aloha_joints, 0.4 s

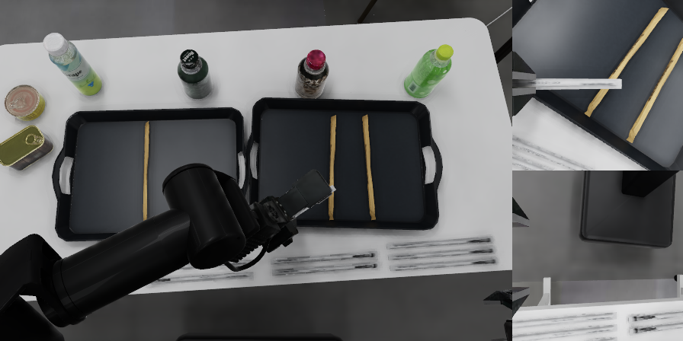R joints -49 -97 92 -110 -10 -3 44, 236 -414 104, -2 31 -95, 100 8 0, 60. L joints -52 18 -72 -88 69 66 20, 420 -51 76, 23 -34 -91, -83 -56 0, 8. Camera 300 3 869, 26 1 -96, 0 -100 -1
[-0.913, 0.312, -1.261, -1.544, 1.211, 1.156, 0.353, 0.07, -0.864, -1.700, 1.606, -1.915, -0.167, -0.054, 0.764, 0.56]

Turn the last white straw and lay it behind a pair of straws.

[-1.006, 0.215, -1.434, -1.527, 1.070, 1.114, 0.124, 0.05, -0.864, -1.700, 1.606, -1.915, -0.167, -0.054, 0.764, 0.56]
